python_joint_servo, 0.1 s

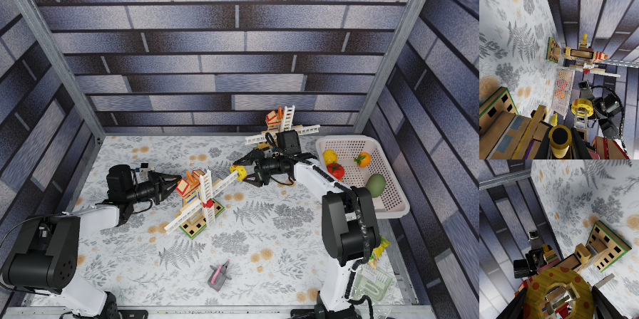R joints 13 107 80 -21 -57 63, 410 -63 174, 15 90 -41, -36 -34 -87, 60. L joints -4 93 41 30 50 -76, 391 147 144, 54 -81 -25, 20 -17 97, 18. Camera -120 -59 874, 64 0 -77, 0 -100 0
right.servo_j([0.232, 1.871, 1.390, -0.362, -0.997, 1.107])
right.gripper.move(0.060)
left.servo_j([-0.072, 1.627, 0.719, 0.516, 0.868, -1.331])
left.gripper.move(0.018)

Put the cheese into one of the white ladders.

right.servo_j([0.238, 1.863, 1.369, -0.345, -0.994, 1.117])
right.gripper.move(0.019)
left.gripper.move(0.000)
